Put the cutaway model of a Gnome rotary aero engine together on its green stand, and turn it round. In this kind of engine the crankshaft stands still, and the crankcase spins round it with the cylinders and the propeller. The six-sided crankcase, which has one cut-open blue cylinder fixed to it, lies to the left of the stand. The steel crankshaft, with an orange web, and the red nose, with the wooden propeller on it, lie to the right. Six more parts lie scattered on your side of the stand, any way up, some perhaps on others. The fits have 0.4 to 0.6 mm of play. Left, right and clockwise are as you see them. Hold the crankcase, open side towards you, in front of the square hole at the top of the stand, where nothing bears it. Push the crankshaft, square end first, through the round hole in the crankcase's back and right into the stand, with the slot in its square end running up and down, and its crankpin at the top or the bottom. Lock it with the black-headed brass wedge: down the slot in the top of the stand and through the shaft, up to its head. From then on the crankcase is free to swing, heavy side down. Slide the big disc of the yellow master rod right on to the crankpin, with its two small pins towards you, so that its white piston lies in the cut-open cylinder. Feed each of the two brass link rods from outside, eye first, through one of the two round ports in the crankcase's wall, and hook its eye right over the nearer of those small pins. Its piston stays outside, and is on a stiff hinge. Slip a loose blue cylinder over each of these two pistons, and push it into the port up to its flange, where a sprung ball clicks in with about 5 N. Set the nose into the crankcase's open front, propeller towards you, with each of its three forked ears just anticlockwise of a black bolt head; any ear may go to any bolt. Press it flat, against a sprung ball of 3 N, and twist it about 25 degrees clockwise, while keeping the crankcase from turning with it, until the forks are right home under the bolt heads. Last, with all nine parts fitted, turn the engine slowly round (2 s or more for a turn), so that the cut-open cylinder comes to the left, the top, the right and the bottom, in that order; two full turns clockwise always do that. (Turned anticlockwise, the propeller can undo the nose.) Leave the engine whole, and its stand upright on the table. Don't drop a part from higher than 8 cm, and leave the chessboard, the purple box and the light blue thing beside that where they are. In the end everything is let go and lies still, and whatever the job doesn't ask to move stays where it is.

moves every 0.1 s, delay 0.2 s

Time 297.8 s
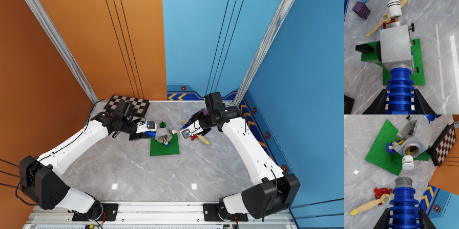C550 R518642347448578535453440564040 L468654344560577520500525403039

R499493503506500499490
R499493503506500499490
R500493503505500499490
R500492503505500499490
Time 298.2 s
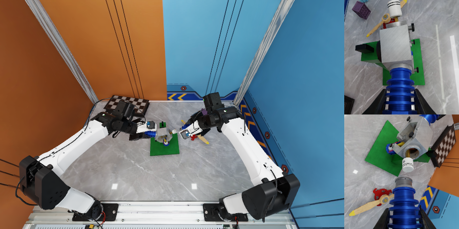C550 R517642347448578535452439564040 L468654344560577520500525403039

R500493503505500500490
R500494502504500500490
R500497502
hold
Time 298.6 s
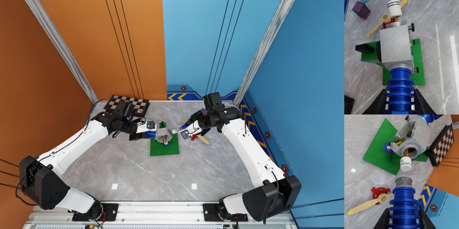C550 R517641347448577538452437562040 L468654344560577520500525403039

hold
R500502500
R500502500
R500502500
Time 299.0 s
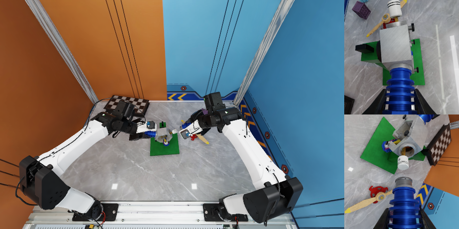C550 R517640348448576540452436560040 L468654344560577520500525403039

hold
R500502500
R500502500
R500502500
R500502500
R500502500
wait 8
R498502500
R495504500
R494505501
R493505502
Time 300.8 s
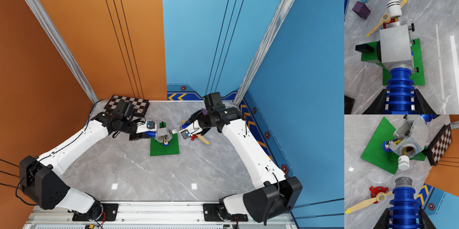C550 R517641348448576539452437561040 L468654344560577520500525403039

R493504505501501502490
R494503505
R494502506
R492502506
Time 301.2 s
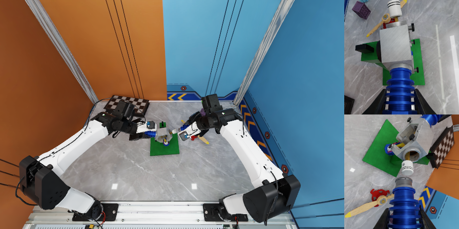C550 R515643347448577537451438561040 L468654344560577520500525403039

R493502505
R494501505
R495500505
R497498505
